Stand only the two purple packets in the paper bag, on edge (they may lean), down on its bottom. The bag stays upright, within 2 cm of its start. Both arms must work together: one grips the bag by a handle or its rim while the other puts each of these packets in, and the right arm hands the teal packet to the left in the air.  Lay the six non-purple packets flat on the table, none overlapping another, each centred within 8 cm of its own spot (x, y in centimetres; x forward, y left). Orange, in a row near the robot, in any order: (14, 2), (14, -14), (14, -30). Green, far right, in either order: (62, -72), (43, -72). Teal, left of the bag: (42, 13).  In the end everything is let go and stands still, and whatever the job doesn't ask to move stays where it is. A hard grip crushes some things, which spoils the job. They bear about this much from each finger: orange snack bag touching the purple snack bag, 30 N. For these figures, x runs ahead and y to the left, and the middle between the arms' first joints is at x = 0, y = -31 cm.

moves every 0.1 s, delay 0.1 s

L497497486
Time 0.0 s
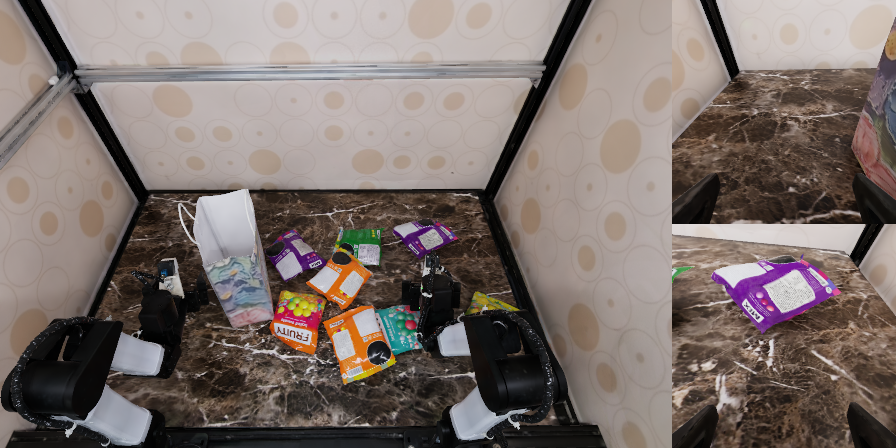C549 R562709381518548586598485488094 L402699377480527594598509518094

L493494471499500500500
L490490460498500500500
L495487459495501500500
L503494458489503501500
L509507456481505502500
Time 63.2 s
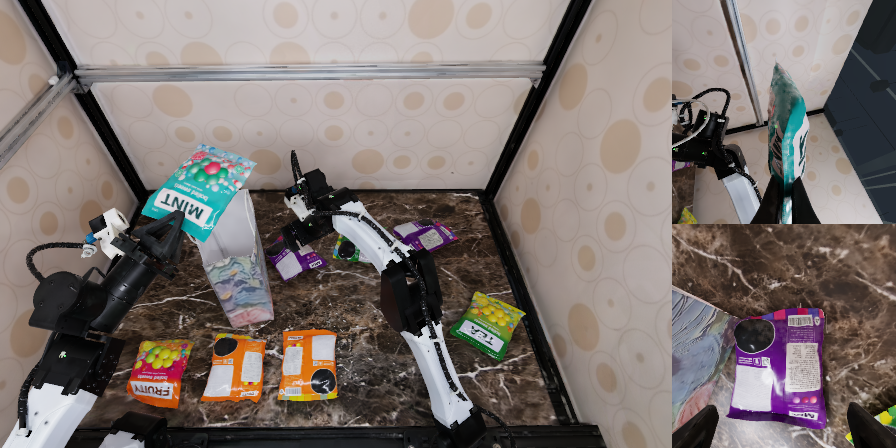C549 R476694404458586530576515564094 L436612354548475584497404473006

L458528528478484491500
L453531527477483490500
L443532530477480488500
L440535528477479487500
L442539526477480487500
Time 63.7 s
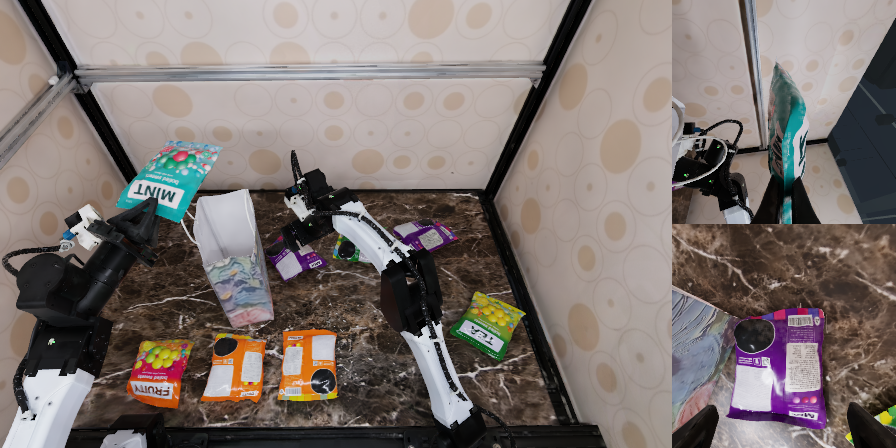C549 R476694404458586530576515564094 L422613362535481592493402483006

L443543525477480487500
L445549522477479488500
L446553520478479488500
L446557518478478489500
L454554515480480490500
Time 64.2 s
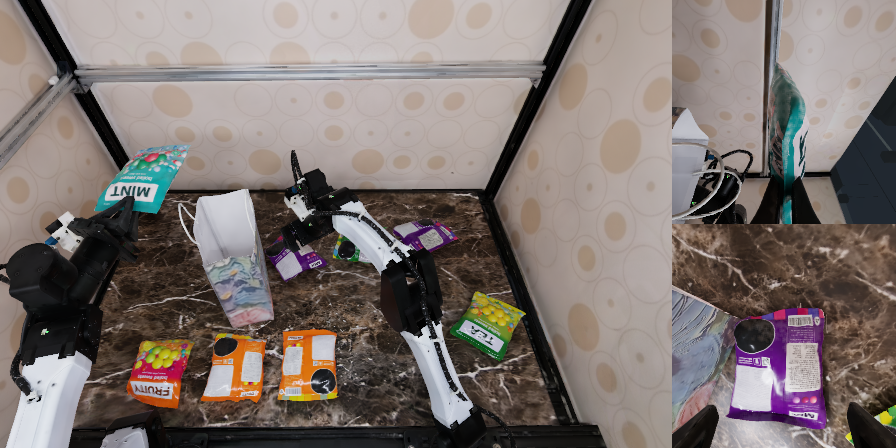C549 R476694404458586530576515564094 L408619368521489597487401491006

L456563514479480492500
L456570512478479493500
L459562510480480493500
L457564510480479495500
L462553506483481496500
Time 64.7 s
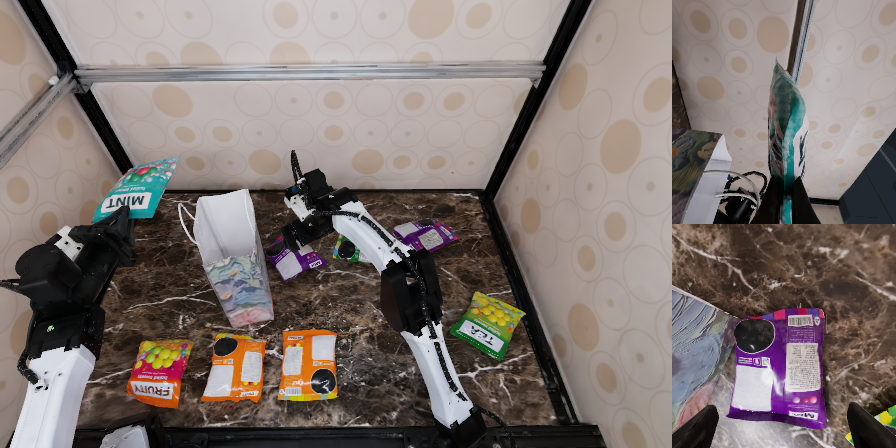C549 R476694404458586530576515564094 L401630372511498599483401500006

L460561506482480497500
L459568506481479498500
L458575506480478499500
L462564503481480499500
L466550500484483499500
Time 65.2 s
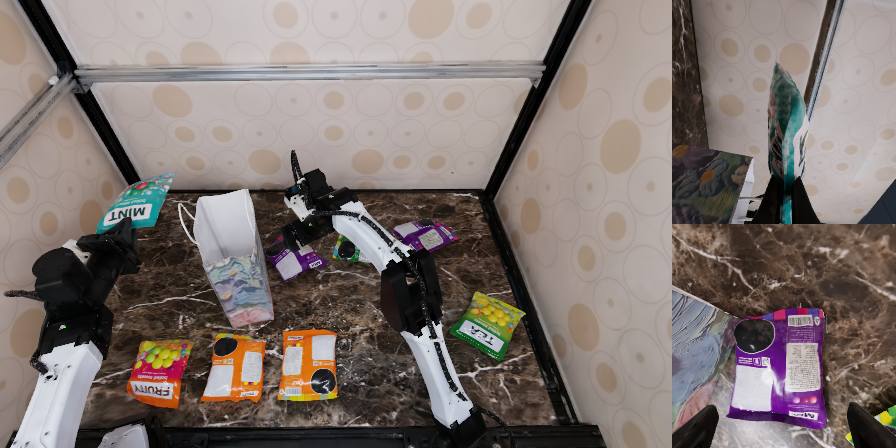C549 R476694404458586530576515564094 L395643374501507600483402507006

L467549498485483500500
L465561498483481501500
L462576499479479501500
L466568498480481500500
L471552496483484500500
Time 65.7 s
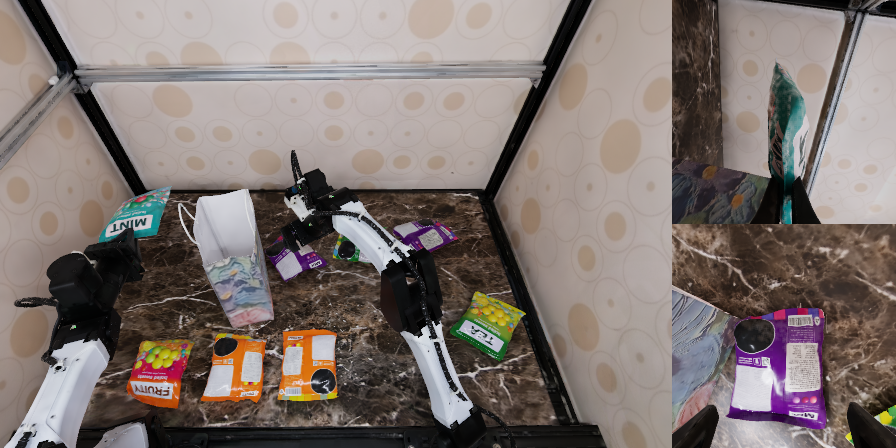C549 R476694404458586530576515564094 L391654376493514599485402513006

L471550494485484501500
L470559494483483502500
L468573494480481502500
L470569492480482501500
L472560491482483502500
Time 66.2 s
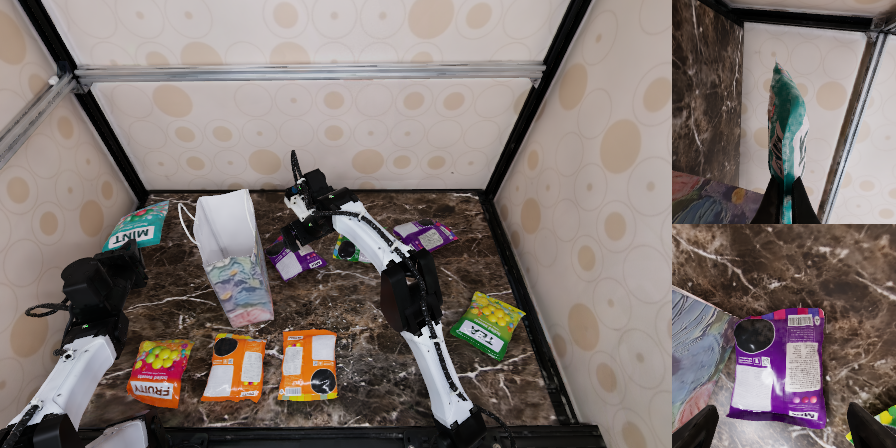C549 R476694404458586530576515564094 L387666378485521597486403519006

L475551490484484503500
L476549490484485502500
L477551489484485502500
L477549488484486501500
L478546487484486501500
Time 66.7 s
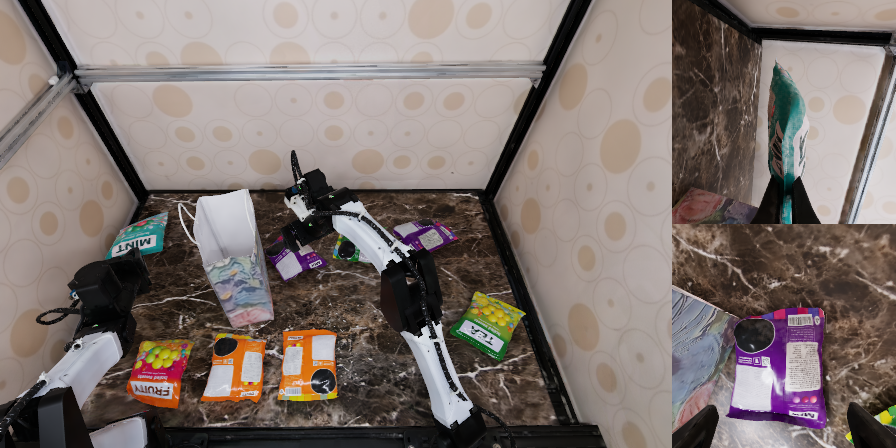C549 R476694404458586530576515564094 L384674379479525594488404523006

L479543486484487501500
L480542486485487501500
L480544485484487500500
L481547485484487500500
L481544484484488500500
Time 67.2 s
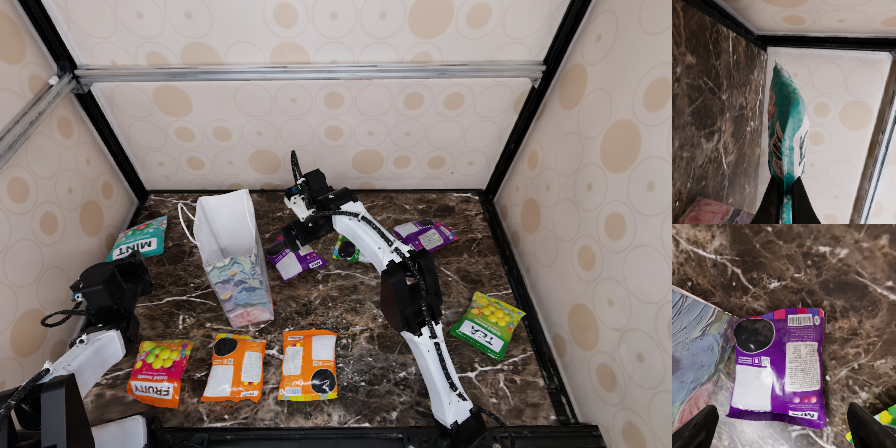C549 R476694404458586530576515564094 L383678379476527593489404525006

L482540484485488500500
L483537484485489500500
L483536484486489500500
L483537484485489499500
L483537484485489499500
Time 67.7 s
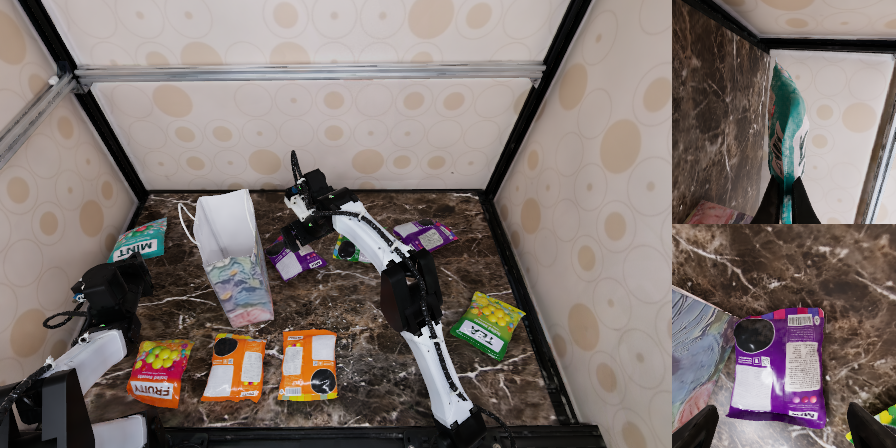C549 R476694404458586530576515564094 L382679379475527593489404525006

L484535485486490499500
L487529486487491499500
L491523489490494499500
L493515492492496499500
L496510494495498499500
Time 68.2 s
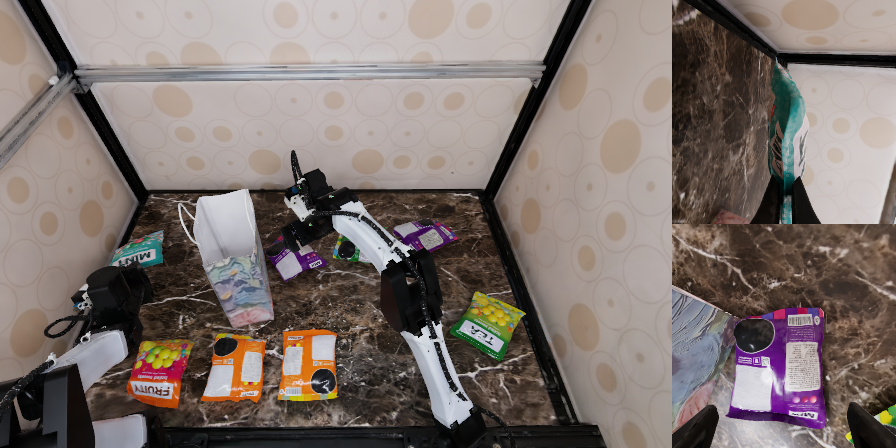C549 R476694404458586530576515564094 L380686377469536588487407533006

L498506496497499499500
L500502499
hold
L500498501
L500498501
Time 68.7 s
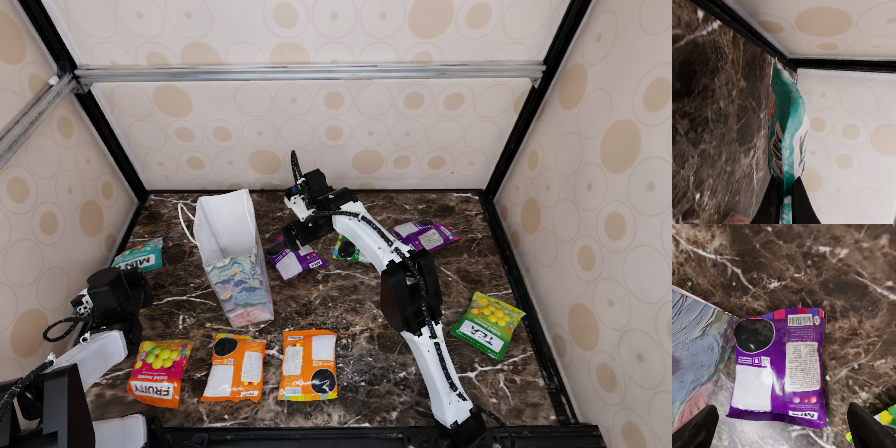C549 R476694404458586530576515564094 L379689375468540586485408537006

L500498501
L501498501
L501498501
L501498501
L501498501
L501498501
L501498501
L501498501
L500498501
R500515502 L499510503501500501506
R499530505500499500500 L498522505
R499531505 L498524505
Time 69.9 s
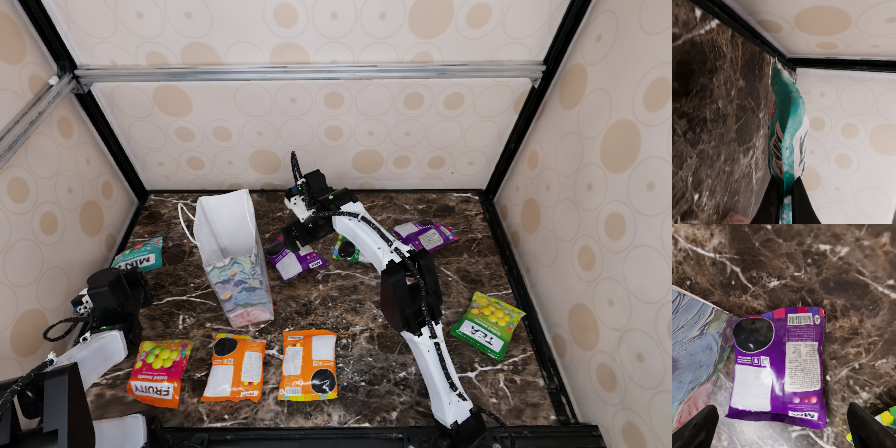C549 R477697404459586529576515564094 L379690376468539586485408536007

R496532510 L498526505
R493532514504498502500 L497519507503500501500
R492521513505498503500 L497511508504500502500
R489523513504498502500 L498509505504500501500
R487523513504498502500 L499505504504500502500
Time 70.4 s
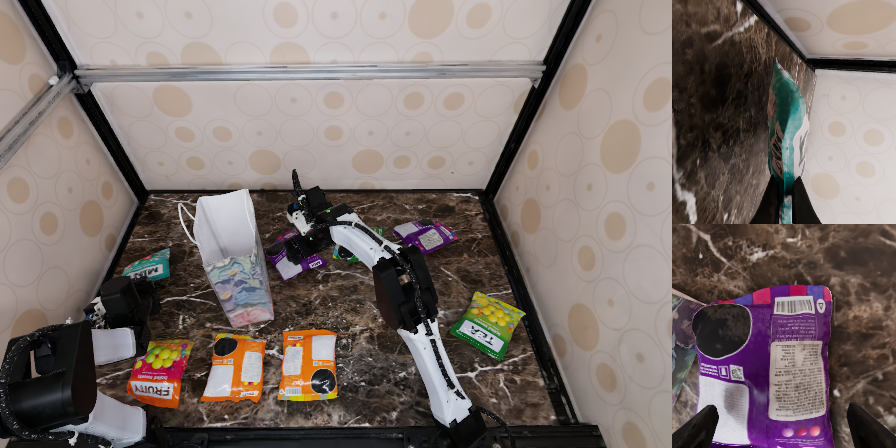C549 R477711405460588527576515563094 L378702377468543585484410540007

R488515512504498503495 L499502503504500502540
R490507509504498502495 L499502501502500501540
R495506505502499501492 L499501500501499501523
R496506503501499500492 L500505498
R497505502501499500492 L505506485
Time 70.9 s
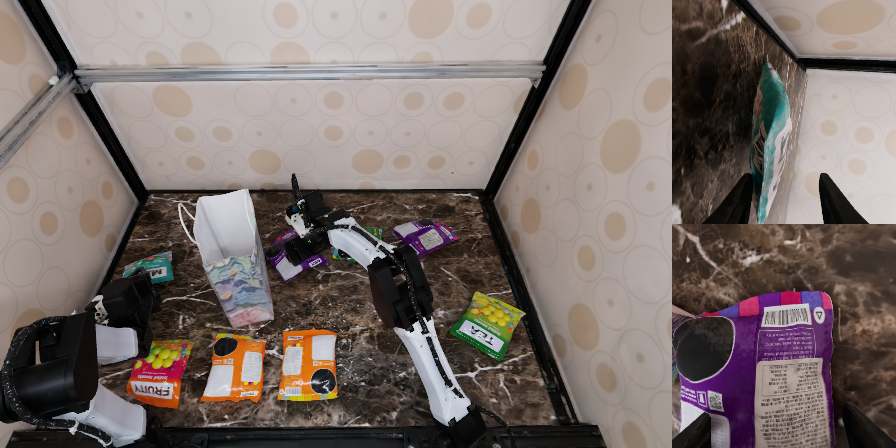C549 R475716408458586529575515564085 L378701379468537587486407534046

R497504501501499500492 L510507472497499499500
R497503501501499500492 L513496464
R497503501501499500492 L511484468
R498503501501499500492 L509486477
R498503501501499500492 L508497482494499498500
